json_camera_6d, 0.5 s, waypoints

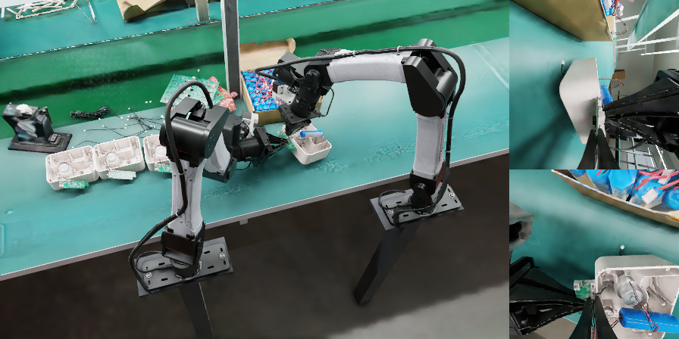R 95 -103 1202, -26 56 79, 83 -29 48, 2. L 78 -72 1201, 88 -19 44, 28 -55 -79, 2. Camera 1004, 0 -57 -82
{"right": {"position": [0.095, -0.103, 1.202], "rotation": [-0.494, -0.777, 0.389, 0.830, -0.287, 0.478], "gripper": 0.002}, "left": {"position": [0.078, -0.072, 1.201], "rotation": [-0.390, -0.813, 0.431, 0.277, -0.551, -0.787], "gripper": 0.002}}

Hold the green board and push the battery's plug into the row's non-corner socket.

{"right": {"position": [0.092, -0.095, 1.213], "rotation": [-0.492, -0.776, 0.394, 0.832, -0.286, 0.476], "gripper": 0.000}, "left": {"position": [0.080, -0.074, 1.197], "rotation": [-0.377, -0.821, 0.429, 0.277, -0.542, -0.794], "gripper": 0.000}}
